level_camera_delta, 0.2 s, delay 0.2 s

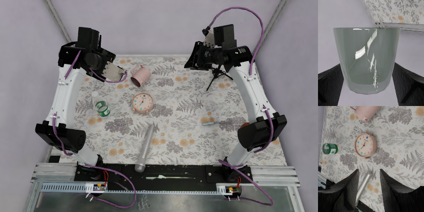R 118 625 566, -56 60 57, 81 54 23, 31. L -281 610 586, 2 79 61, -45 55 -70, 68. Camera 945, -2 86 51, 100 2 0

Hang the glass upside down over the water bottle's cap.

R502511504498500498501 L478500452493500550459
